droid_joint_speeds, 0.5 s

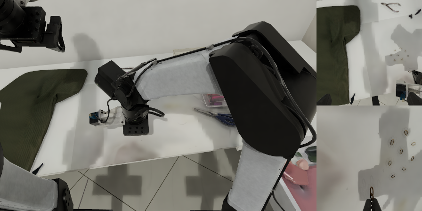R joints 50 97 62 -37 13 -48, 261 51 57, 36 8 -93, 93 9 37, 4. L joints 13 77 98 -83 7 12, 279 243 305, 48 -1 -88, -1 -100 0, 94. Camera -130 -22 560, 68 1 -73, 1 -100 -1

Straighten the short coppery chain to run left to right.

[0.21, -0.13, -0.52, 0.76, 0.43, -0.11, 0.97, 0.00, 0.00, 0.00, 0.00, 0.00, 0.00, 0.00]
